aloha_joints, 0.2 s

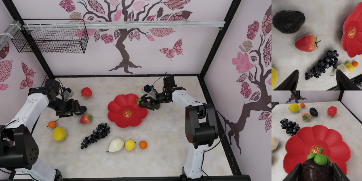R joints 7 111 79 -31 -59 -60, 405 -105 144, 11 88 -45, 99 -12 1, 55. L joints 4 95 78 -63 25 -4, 340 259 147, 20 -39 -90, 6 -91 41, 66. Camera -124 -58 889, 64 -1 -77, -2 -100 0
[0.073, 1.655, 1.366, -1.097, 0.432, -0.076, 0.70, 0.128, 1.937, 1.386, -0.545, -1.037, -1.048, 0.59]

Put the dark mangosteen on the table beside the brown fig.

[0.161, 1.646, 1.340, -1.119, 0.309, 0.042, 0.69, 0.043, 2.022, 1.527, -0.925, -1.022, -1.373, 0.33]
